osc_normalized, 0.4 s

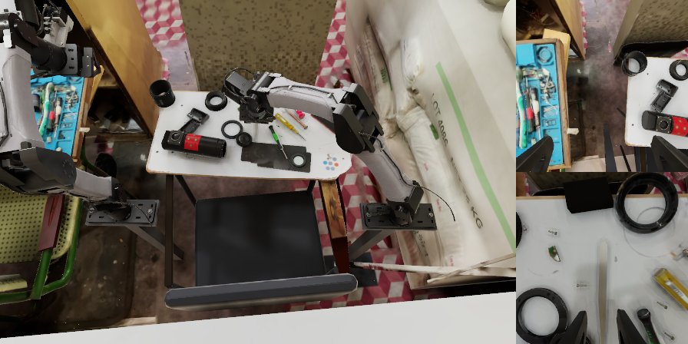R 315 11 53, 43 3 -90, -2 -100 -5, 29. L 274 451 309, 50 0 -87, 0 -100 1, 92. Camera -289 -25 908, 43 3 -90, 2 -100 -2

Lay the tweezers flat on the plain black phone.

[0.003, 0.050, -0.051, 0.001, 0.002, -0.001, 0.38, 0.000, 0.000, 0.000, 0.000, 0.000, 0.000, -1.00]
